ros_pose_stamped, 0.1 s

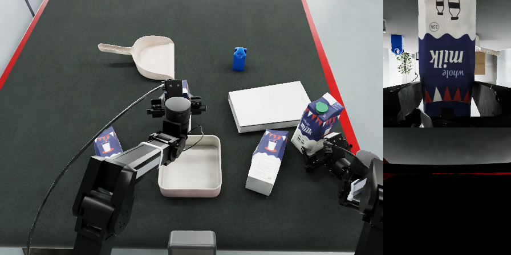R 556 -348 25, 87 47 -18, -47 88 1, 67. L 641 75 157, 97 6 -25, -6 100 0, 68. Camera -2 -1 853, 60 3 -80, 2 -100 -3
right_pose: {position: {x: 0.5562, y: -0.3483, z: 0.0249}, orientation: {x: -0.186, y: 0.745, z: 0.159, w: 0.621}}
right_gripper: {position: 0.0666}
left_pose: {position: {x: 0.6411, y: 0.0747, z: 0.1569}, orientation: {x: -0.025, y: 0.791, z: 0.018, w: 0.612}}
left_gripper: {position: 0.0676}

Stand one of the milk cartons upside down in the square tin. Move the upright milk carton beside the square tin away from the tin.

right_pose: {position: {x: 0.5568, y: -0.3463, z: 0.0522}, orientation: {x: -0.182, y: 0.746, z: 0.162, w: 0.620}}
right_gripper: {position: 0.0601}
left_pose: {position: {x: 0.6398, y: 0.0802, z: 0.1754}, orientation: {x: -0.023, y: 0.792, z: 0.019, w: 0.610}}
left_gripper: {position: 0.0603}
